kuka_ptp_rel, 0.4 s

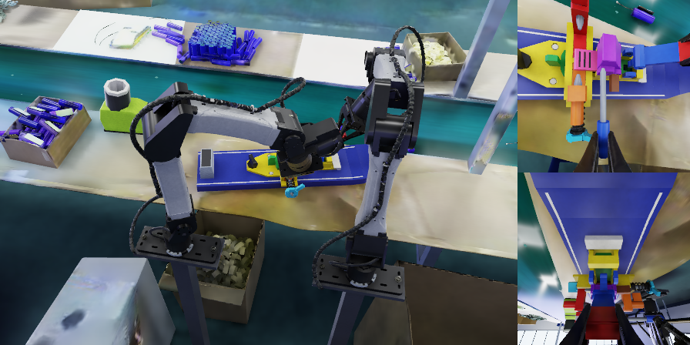R joints 1 110 94 -80 -27 75, 336 -137 129, -12 44 -89, -97 -25 0, 26. L joints -66 88 65 -48 -29 -80, 207 -51 126, 55 -7 -83, 24 -94 24, 11. Camera -579 -89 970, 66 12 -74, 19 -98 0

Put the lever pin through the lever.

R: GRIP(0.0)
L: PTP_REL {A1 -0.47, A2 6.83, A3 1.44, A4 4.94, A5 -0.24, A6 -0.70}
L: GRIP(0.0)
